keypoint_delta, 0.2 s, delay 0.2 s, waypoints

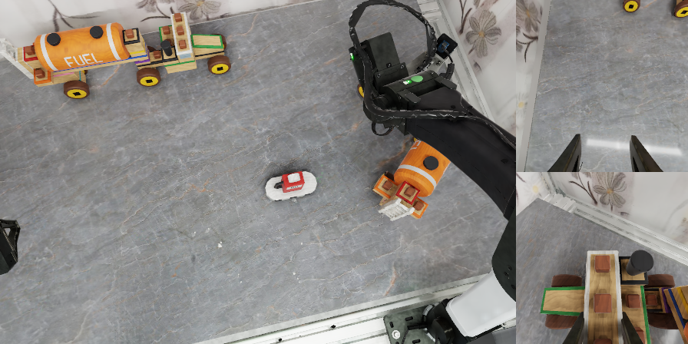R 291 641 344, 53 68 51, 69 0 -72, 31. L -373 524 54, -16 87 48, 95 0 32, 46. Camera 759, 0 96 27, 100 0 0

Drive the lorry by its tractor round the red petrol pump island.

R472497499448507510415507570 L500500500504501501495500498
